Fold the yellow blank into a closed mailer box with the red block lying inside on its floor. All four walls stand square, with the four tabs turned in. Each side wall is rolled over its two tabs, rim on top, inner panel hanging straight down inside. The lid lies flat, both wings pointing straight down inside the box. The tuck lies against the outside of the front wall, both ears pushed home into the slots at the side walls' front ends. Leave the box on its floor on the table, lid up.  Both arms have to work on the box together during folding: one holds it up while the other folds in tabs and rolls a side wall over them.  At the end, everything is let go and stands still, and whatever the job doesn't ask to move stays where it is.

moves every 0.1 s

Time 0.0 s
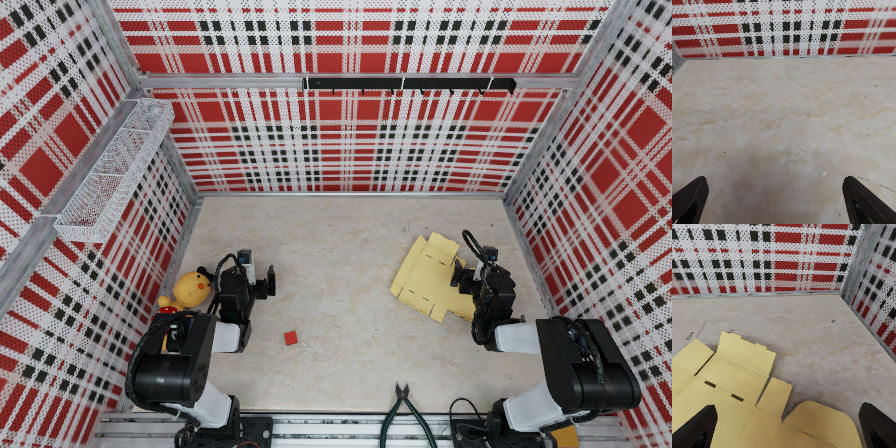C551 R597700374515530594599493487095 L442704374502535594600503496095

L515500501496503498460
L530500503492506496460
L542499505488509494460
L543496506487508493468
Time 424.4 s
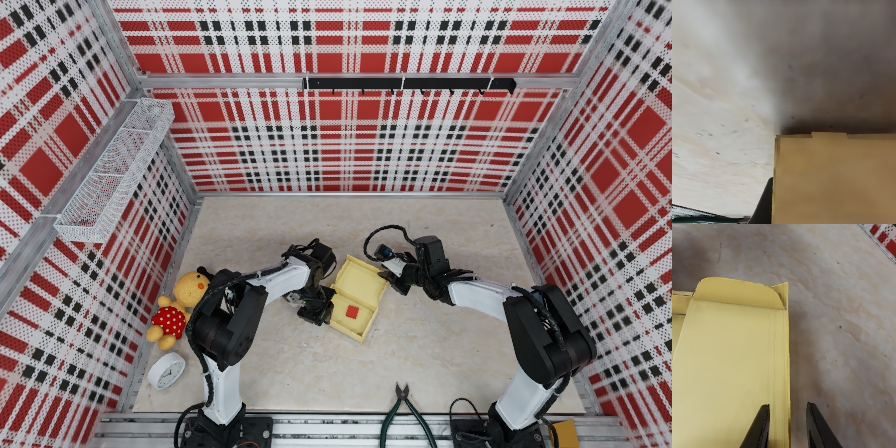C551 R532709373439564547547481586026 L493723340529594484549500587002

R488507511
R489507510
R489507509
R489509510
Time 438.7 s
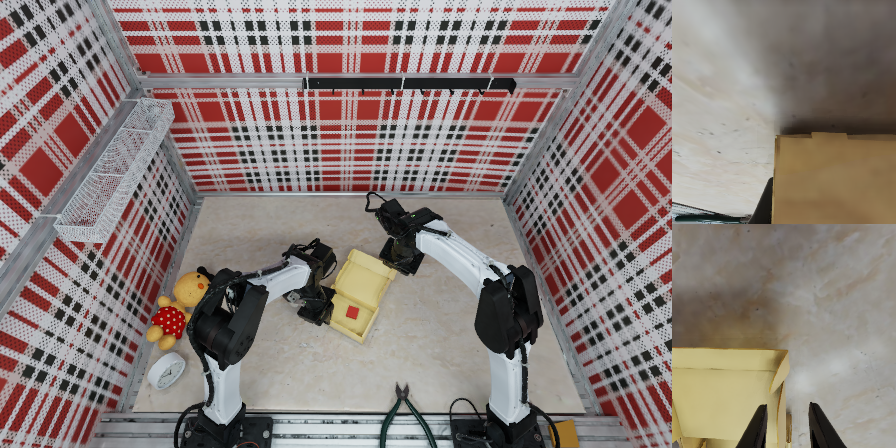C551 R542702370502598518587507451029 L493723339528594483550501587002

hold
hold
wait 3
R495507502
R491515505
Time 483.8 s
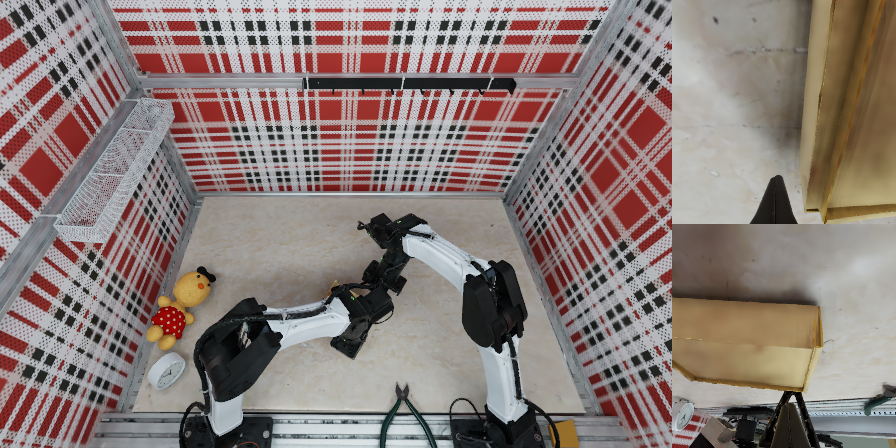C551 R524706347469591471584512447000 L510720325507599512553486584000

R512511488491499490500
R511510491493499491500
R510510493495500492500
R509510494496500493500
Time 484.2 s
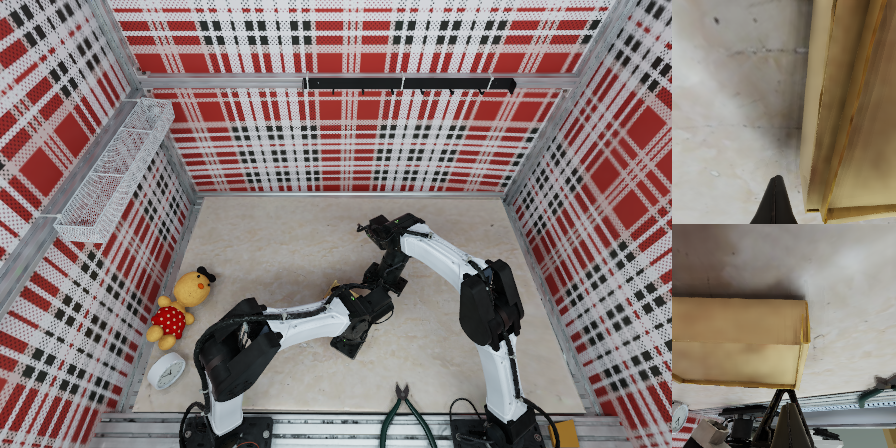C551 R525707346472590467584507447000 L510720325507599512553486584000

R508510495496500494500
R508510495496500494500
R507509496497500494500
R505506497498500496500
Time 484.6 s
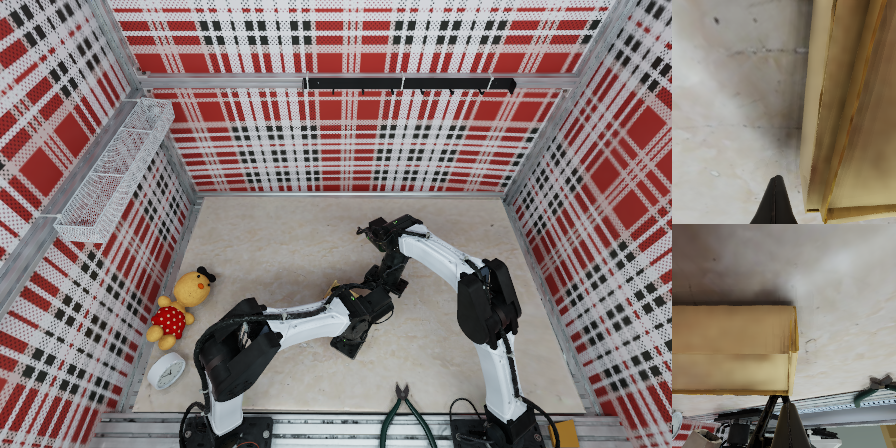C551 R527709345476590465585502447000 L510720325507599512553486584000

R503502498
hold
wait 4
R500504499 L502499502
R500507499 L502499503
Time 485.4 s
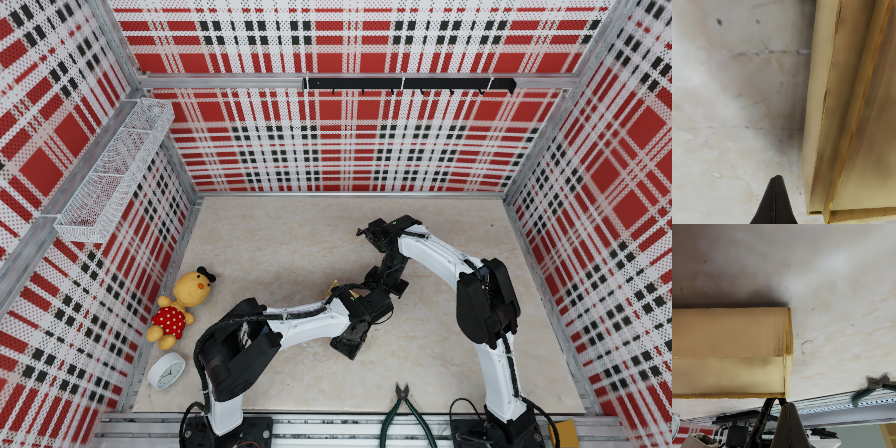C551 R527709344477590464585501447000 L510721325506599512553487584000

R499510499 L503499504
R498511501 L505499504
R497509502 L505498504
R497509502 L507498506
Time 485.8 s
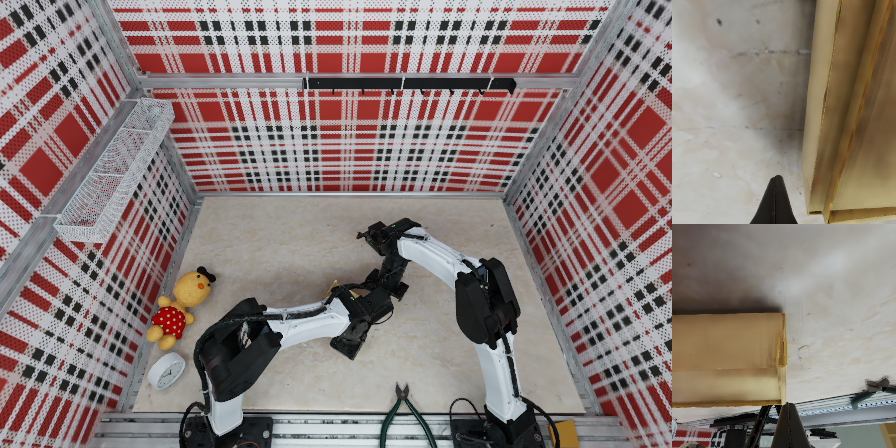C551 R527711343477590463585500447000 L510721325507599512553486584000

R497510503 L509498509
R498509502 L508499508
R498507502 L505501506
R498506502 L501503503
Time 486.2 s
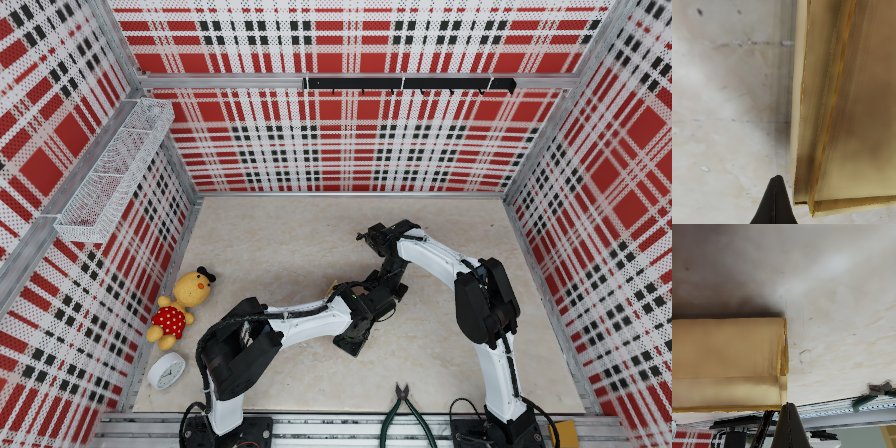C551 R527712343477590464585500447000 L512720326508599513553485584000

R498505502 L501502503
R498505502 L501502503
R499504502 L501502503
R499504501 L501502503
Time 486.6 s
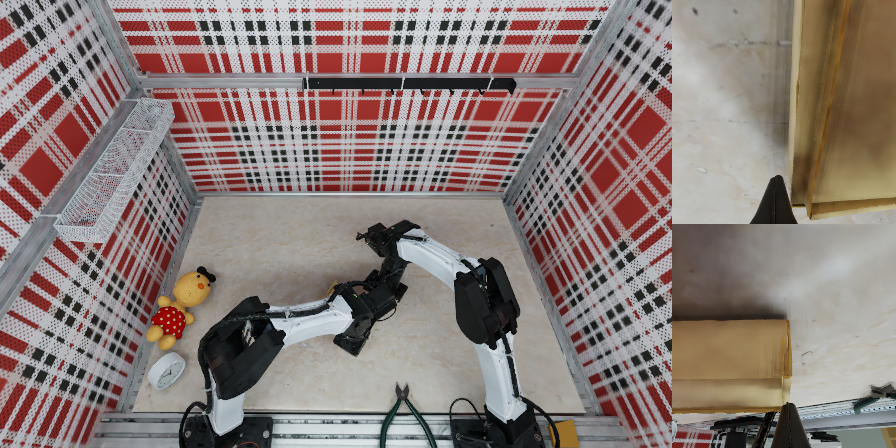C551 R527713344476590465585501447000 L512720327508599513553485584000

R499503501
R500503501
R500501500
hold
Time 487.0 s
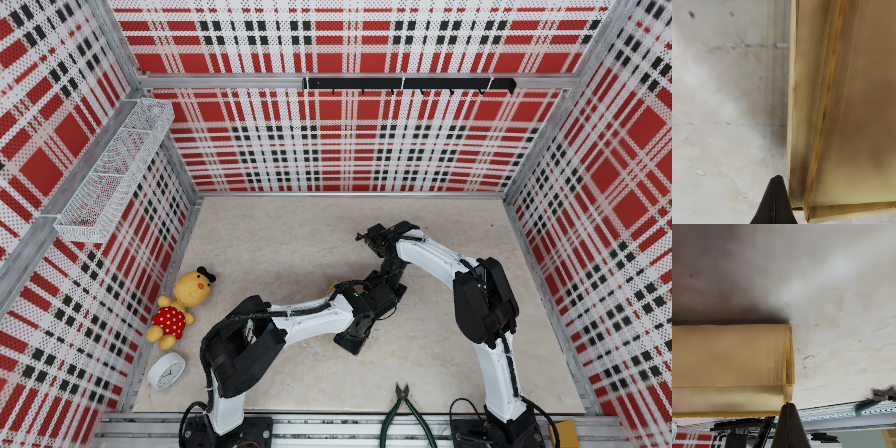C551 R527714344477590464585501447000 L512720327507599512553486583000

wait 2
R500500500
R500501500
R500502500
R500503500
R500503500
R500504500
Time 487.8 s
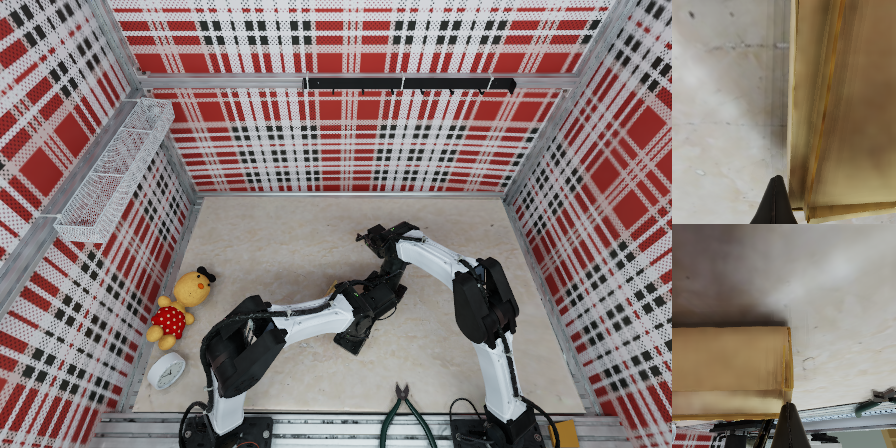C551 R527715344477590464585501447000 L512720327507599512553486583000

R500503501
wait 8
R500501500
R499501500
R500502500
R500502500
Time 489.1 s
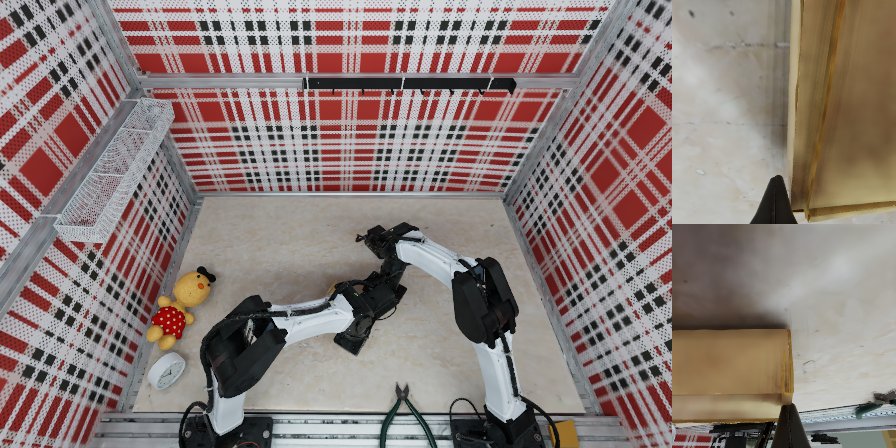C551 R527715344477591465585501447000 L512720327507599512553486583000

R500503500
R500503500
R500503499
R500502499
R501502499
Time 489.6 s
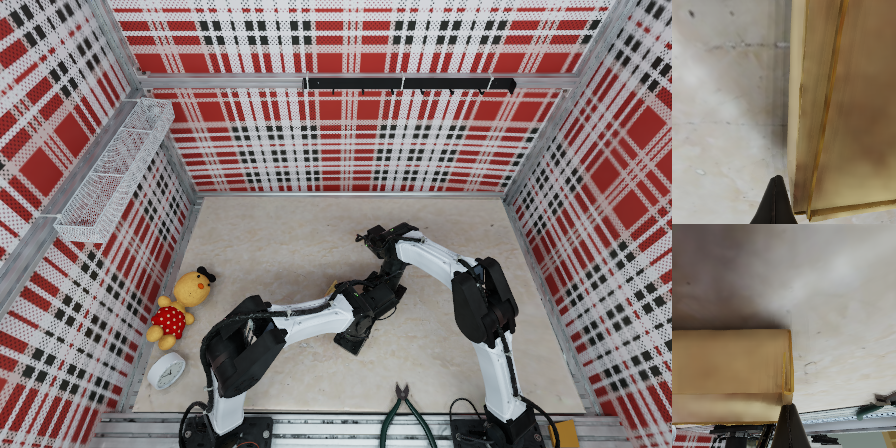C551 R527715344476591465585501447000 L512720327507599512553486583000

R500502499
R500502499
hold
hold
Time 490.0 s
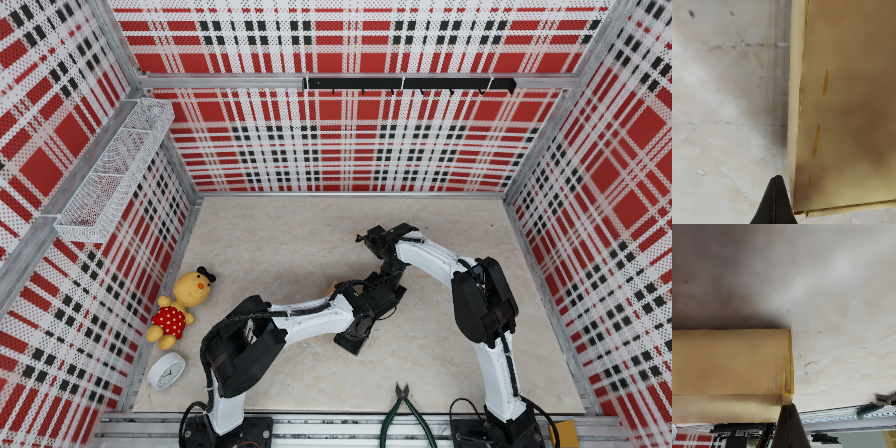C551 R527716344476590464585502447000 L512720327507599512553486583000

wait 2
R500502500
hold
L501499502
L501500502
L502500503
L501500502
L501500502
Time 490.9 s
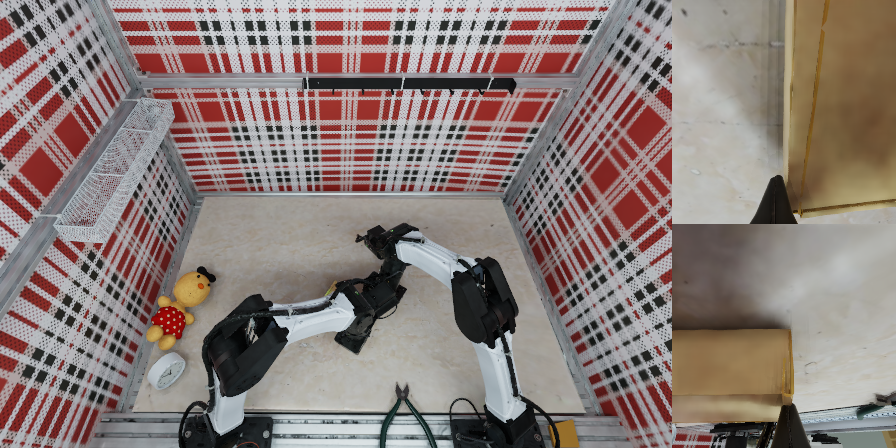C551 R527716344476590464585502447000 L513720328507599512553486584000

L501499502
L501499502
L501499502
L501499502
L501499502
L501499502
L501499502
L501499502
L501500502
L501500502
L501500502
